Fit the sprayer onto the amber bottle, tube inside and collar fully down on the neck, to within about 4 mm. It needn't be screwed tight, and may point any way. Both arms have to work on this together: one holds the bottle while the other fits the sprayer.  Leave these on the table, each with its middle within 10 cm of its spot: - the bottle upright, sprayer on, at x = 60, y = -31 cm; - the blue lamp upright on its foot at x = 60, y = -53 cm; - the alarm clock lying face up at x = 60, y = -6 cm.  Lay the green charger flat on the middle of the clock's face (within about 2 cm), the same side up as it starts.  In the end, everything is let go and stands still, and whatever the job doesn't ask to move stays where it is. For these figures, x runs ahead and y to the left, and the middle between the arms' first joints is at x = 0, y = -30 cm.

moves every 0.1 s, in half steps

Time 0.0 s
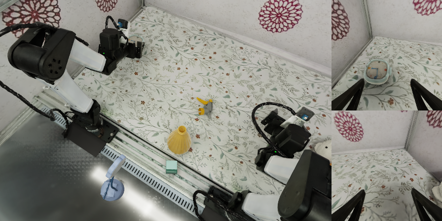C564 R615655319560531574578500437093 L464654413534538586594493466094

R487494498 L502502503495494499500
R473488498502500499500 L501502506489490497500
R436470494506500494500 L505504516473474493500
R411452490511504491500 L507498528462458490500
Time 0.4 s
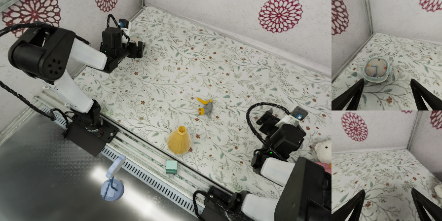C564 R608653320557529576580499440093 L466654414530544585595489472094

R393440485515506491500 L506498534449440489500
R394436479516510492500 L495514526439428492500
R399442472514510496500 L483538515431418497500
R403450470512508497500 L473552502427412502500
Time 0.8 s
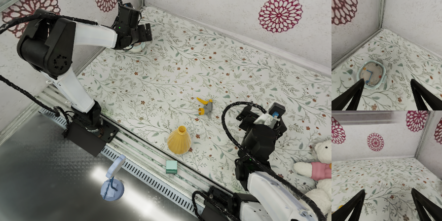C564 R584639321552516584585502447093 L471650423511561578597478504094

R404458464509504499500 L470554492430406504500
R404462464507500500500 L467548484434404507500
R403458462507494500500 L468546477440402508500
R401448463510490501500 L466544471445404509500
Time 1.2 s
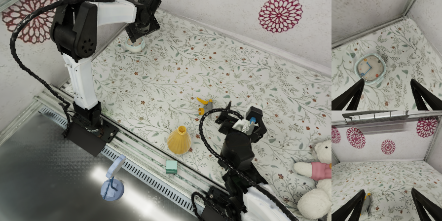C564 R563633317541511591591504459093 L473654429485581556585482550094

R397444459510482501500 L465542465452408510500
R392446455508478502500 L465538460458412511500
R389456447505470501500 L466530459466422513500
R385462443503466498500 L466522459472434512500
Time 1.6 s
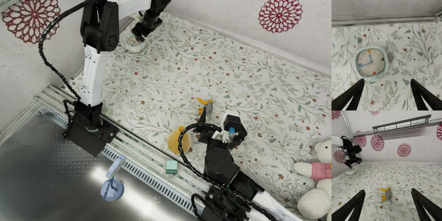C564 R540625309518506598598507482093 L474659431469589534558490581094

R384476434501460495500 L465516458476450514500
R382486431501456490500 L468510458480464514500
R383498425500452488500 L474506464484476512500
R383506421499452487500 L475506466486486511500
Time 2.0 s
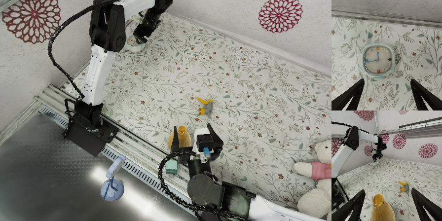C564 R518625297486507599599502514093 L473660429463590524544494590094

R386518414498450485500 L479504473487492510500
R388526411498450485500 L483504475489496509500
R396536408496452486500 L485504479489496509500
R399542404494452490500 L487504482491498508500
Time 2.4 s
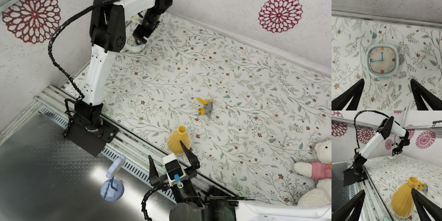C564 R499634281458513590589488543093 L472661427461590521542497591094

R399550402489454493500 L488504488492498507500
R399554397484456496500 L492502491494500506500
R401556396476462503500 L495500496
R403562395470468504500
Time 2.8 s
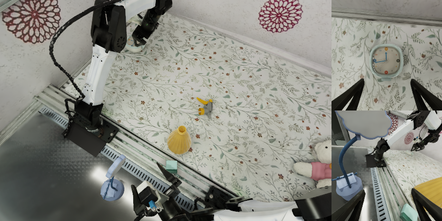C564 R484647265440525576574481565093 L471661426459590517541501591094

R411562406467478508500 L498498504
R418560414466486509500 L499498503
R436550431470492508500 L499498503
R446542441472496507500
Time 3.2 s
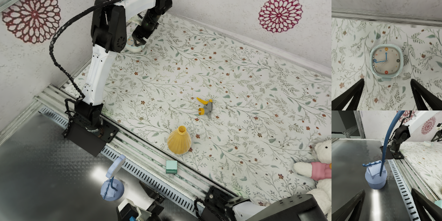C564 R472658252434535566567490573093 L471661426459589517541501591094

R465530460478500506500
R474522471484500505500
R488512484490502503500
R494504490
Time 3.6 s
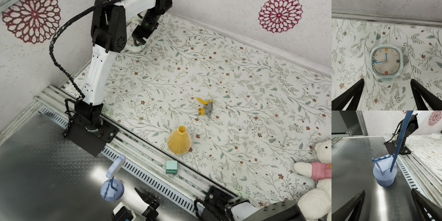C564 R469662248433539563567497574093 L470661426458589518541501591094

R493498492
R494496494
R494498494
R497498495
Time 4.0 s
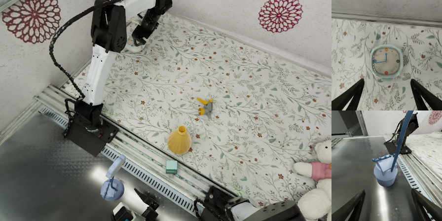C564 R469661247433539563568498574093 L470661426458589518541501591094

R498498497
hold
hold
hold
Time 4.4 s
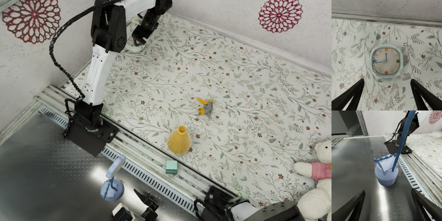C564 R468661247433540563568498574093 L470661426458589518541501591094

R496496498503506501500 L497512502
R494494494503512501500 L494522501
R489488490503524501500 L489540502
R492484491503536501500 L485548502
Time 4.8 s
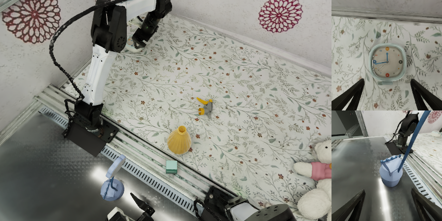C564 R465660244435540565571500570093 L470666425458589516542503591094

R492494510509540504500 L483538510
R497508530517540506500 L480524517505500497500
R506524552525530503500 L481510523507500496500
R500522558527520507500 L481510518507500496500
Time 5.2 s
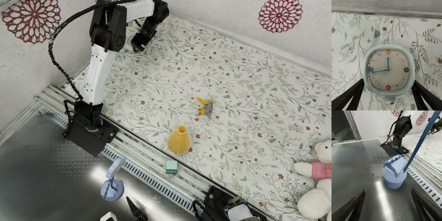C564 R461662244445535576580499559093 L467672426458589516542503591094

R489514563522514510500 L483506515
R480512563516510511500 L486502511
R475512557512506509500 L490492511
R475510552509502507500 L493488509
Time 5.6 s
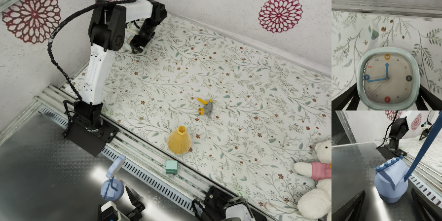C564 R458666252447528580583498556093 L466675427458589517542503591094

R481506542508502505500 L495484508
R484506533 L496484505
R490504518 L495484503
R496504512 L495484503
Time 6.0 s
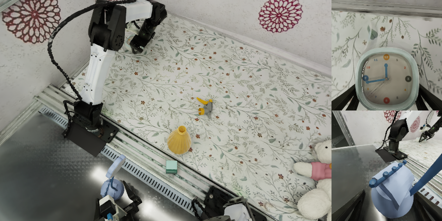C564 R455667256447525581584498555093 L466675427458589517542502591094

R499502510 L495482503
R502504511 L496482505
R503506510 L498484504
R504506511 L501490502
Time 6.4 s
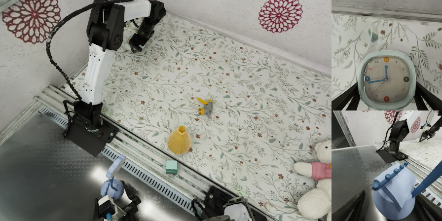C564 R455667256447525581583499555093 L465673428459589518542501591094

R506508510 L502496499
R506506506
R503504501
R500502500
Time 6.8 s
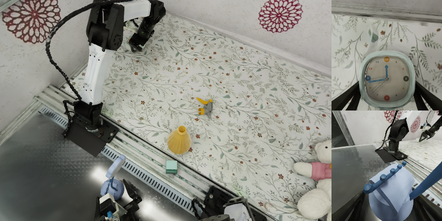C564 R455667257447525581583498555093 L465673428459589518542501591094

hold
hold
hold
hold
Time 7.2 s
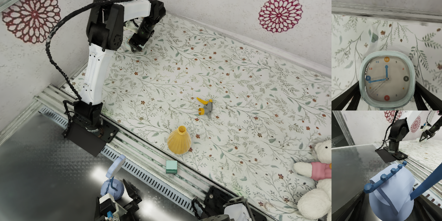C564 R455667257447525581583498555093 L465673428459589518542501591094

R500500500500500500462 L502500499500500500492
R500500500500500500462 L500500500500500500492
R500500500500500500480 L500500500500500500495
R500500500500500500489 L500500500500500500495
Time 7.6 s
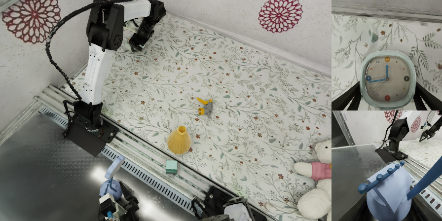C564 R455667257447525581583498555067 L465673428459589518542501591091

R500500500500500500489 L502500499500500500495
R500500500500500500489 L500500500500500500505
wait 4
R501484502 L500484500
R501470502 L500468500
R513452534501510495490 L521448504500518500500
R523432566501518490490 L544428511500536500500
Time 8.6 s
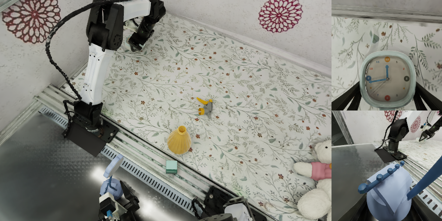C564 R457666260449527582584495554067 L465671428459589518544502590091

R536432611502532485490 L574430519501562497500
R543444635505540481490 L603442520499582498500
R551462644503544477490 L617460521497594499500
R558468645502544476490 L623474527498600497500
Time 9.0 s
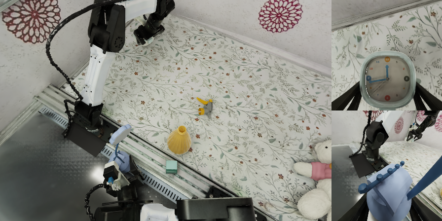C564 R464661283472530591593484533067 L478664429467590530574504567091

R562464640501544478490 L625480530499602494500
R561458638500544481490 L627482534499604491500
R567456635501542483490 L631486532503606489500
R570458633499542482490 L636488533504608488500
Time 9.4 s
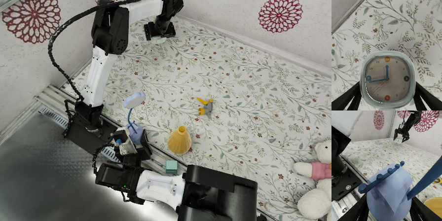C564 R475657307500532595597476508067 L493664430485591538597506524091

R580464630499542482490 L634496530506606487500
R584470625497542483490 L633500528507604489500
R592476620497540483490 L622514525507592489500
R597478617495540484490 L612528524507582489500
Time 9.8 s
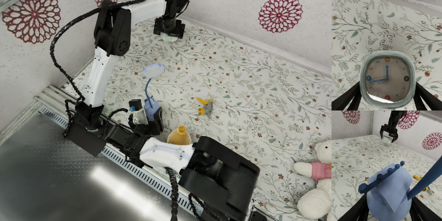C564 R490654329525532591594469485067 L507662432506591541598504479091

R603476611496540486490 L585552517504558491500
R606474607498540489490 L564564513504540491500
R613476600499538491490 L550558514503524489500
R619478594499538494490 L541552510503516489500
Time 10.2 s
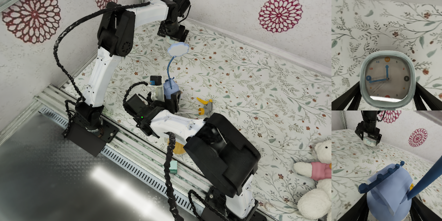C564 R510653348547533582586465464067 L511668433513591539592504462091

R625480588500536496490 L538540512503510489500
R626482583502536496490 L534532510503508489500
R629484576504534500490 L534526510503506489500
R630486574505534501490 L530526508501506490500
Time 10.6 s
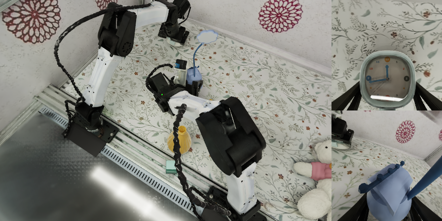C564 R533653361565533569576462447067 L512670433514591540592503460091

R633486567509532504490 L530524508501506490500
R634486565513530506490 L529524506499506491500
R637490558517528509490 L526522505500506493500
R636490556520528509490 L518514503500504496500
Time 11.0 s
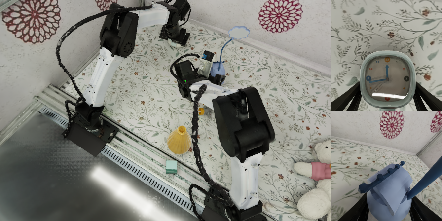C564 R559656369576533556565464433067 L514673434517590539591501459091

R637492554524524509490 L514502503
R638490553527522510490 L507500500
R640492547529518510490 L504500500
R642492546532516511490
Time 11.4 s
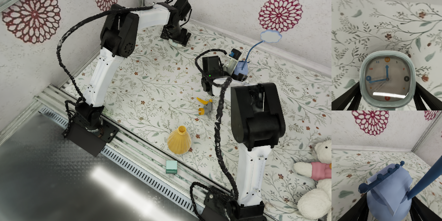C564 R584660373582534546555472422067 L516673434518590540591500458091

R642490546538512510490
R642486546542508508490
R627484545544504507490
R614480544543500505490
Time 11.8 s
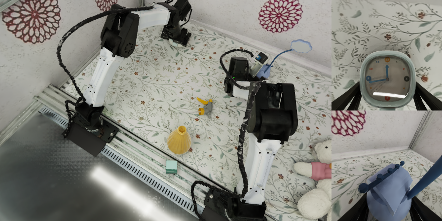C564 R609666375585533542549484414067 L516673434518590540591500458091

R574490542539496503490
R541502541532494499490
R510504536525492499490
R495504531518492499490
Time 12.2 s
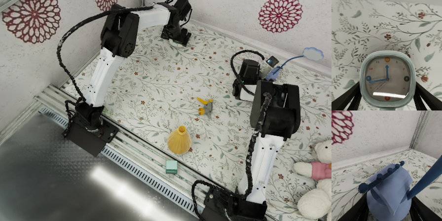C564 R618668378585528545548495412067 L516673434518590540591500458091

R493502523509494499490
R491502520504494500490
R491500517503494501490
R490500515
